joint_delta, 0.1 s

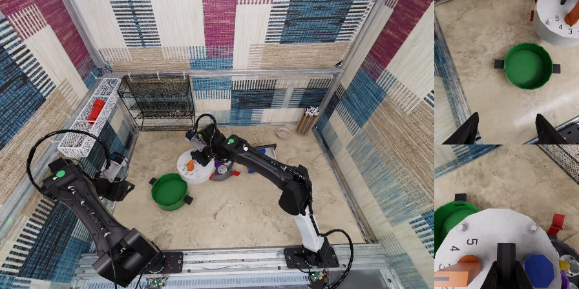R joints 49 125 122 -44 -5 -4, 378 145 199, 37 58 -73, 82 -57 -3, 18. L joints 47 72 82 -88 34 68, 218 397 262, 52 -24 -82, -43 -90 0, 65. Camera -113 60 882, 63 -1 -78, -3 -100 -1

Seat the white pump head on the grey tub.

R414423420543468446486 L500500500500500500501
